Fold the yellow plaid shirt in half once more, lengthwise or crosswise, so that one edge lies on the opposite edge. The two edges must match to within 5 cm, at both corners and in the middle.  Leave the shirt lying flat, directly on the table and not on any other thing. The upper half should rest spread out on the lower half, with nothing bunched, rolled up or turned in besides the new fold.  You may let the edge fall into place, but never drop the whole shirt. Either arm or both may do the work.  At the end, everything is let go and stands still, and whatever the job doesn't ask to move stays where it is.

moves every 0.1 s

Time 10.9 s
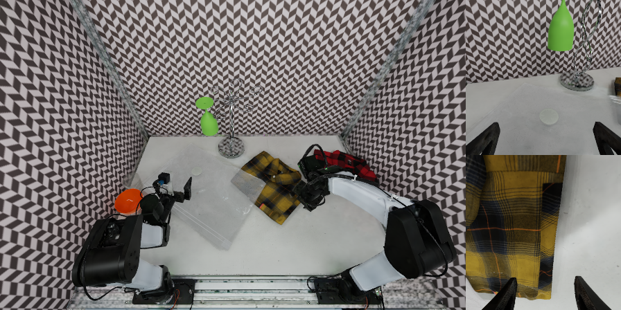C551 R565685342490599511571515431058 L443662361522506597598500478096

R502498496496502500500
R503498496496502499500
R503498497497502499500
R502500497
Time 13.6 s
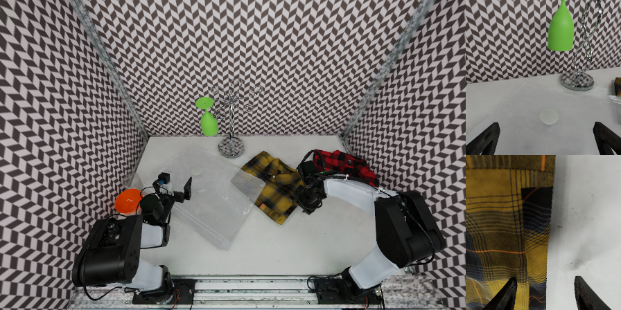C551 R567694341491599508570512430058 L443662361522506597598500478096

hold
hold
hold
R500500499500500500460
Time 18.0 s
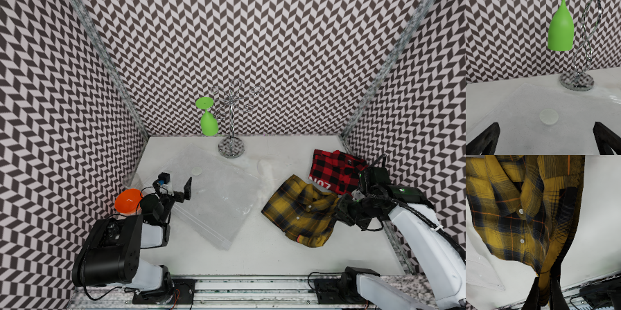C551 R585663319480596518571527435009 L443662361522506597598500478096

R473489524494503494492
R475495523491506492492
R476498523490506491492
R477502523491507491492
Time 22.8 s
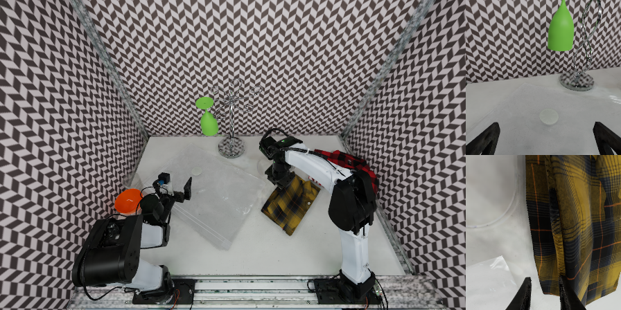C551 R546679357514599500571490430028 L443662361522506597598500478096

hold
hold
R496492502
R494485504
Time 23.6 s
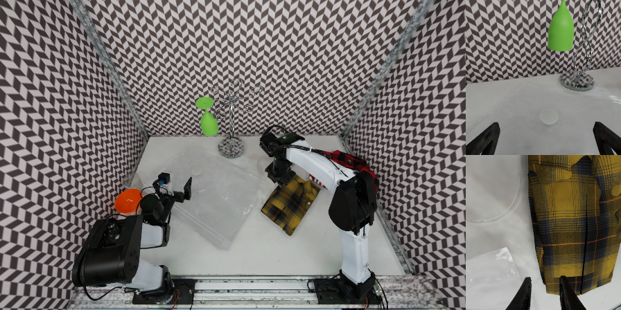C551 R545672356510599501571493430028 L443662361522506597598500478096

R498448503515498515500
R497464507512499511500
R495484509507499507500
R494494509505499504500
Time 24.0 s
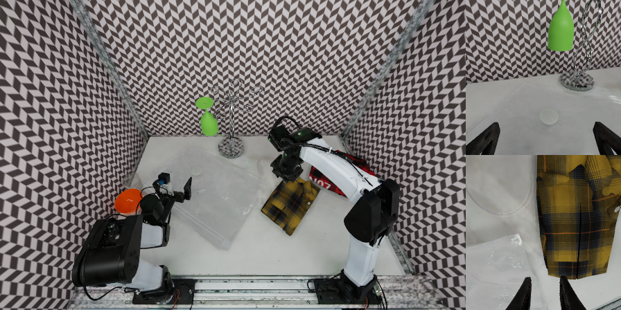C551 R546662355502600509572504430028 L443662361522506597598500478096

R495495508505499504500
R495495509505499504500
R496495507504499503500
R498494505503500503500
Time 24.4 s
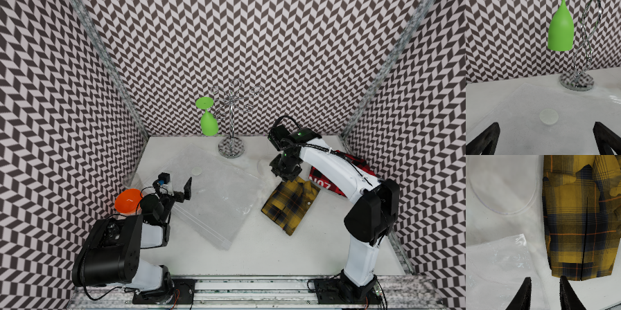C551 R545662357500599511572507431028 L443662361522506597598500478096

R499494503
R500494502
R500495500
R500495500
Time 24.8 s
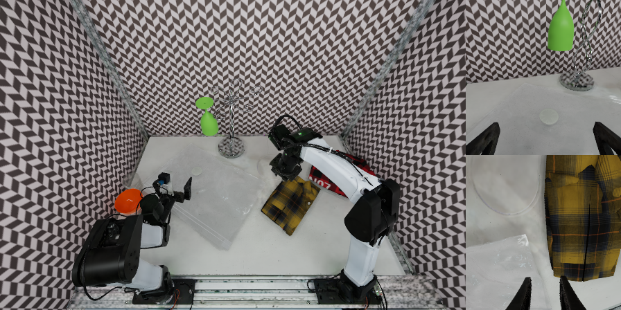C551 R545662358499599512572509431029 L443662361522506597598500478096

R500495500
R500497500
hold
hold
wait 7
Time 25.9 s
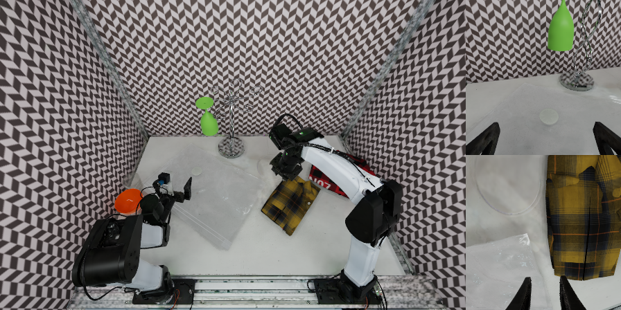C551 R544661358499599513572510431029 L443662361522506597598500478096

hold
hold
hold
hold
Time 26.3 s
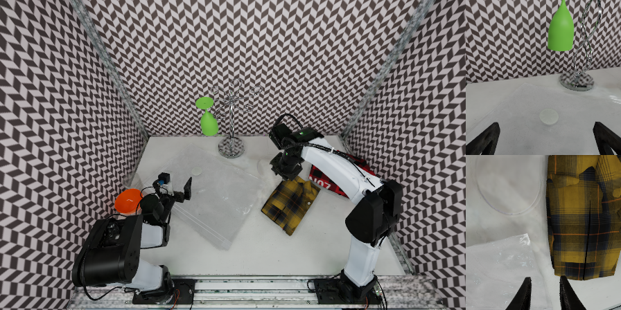C551 R544661358498599513572510431029 L443662361522506597598500478096

done
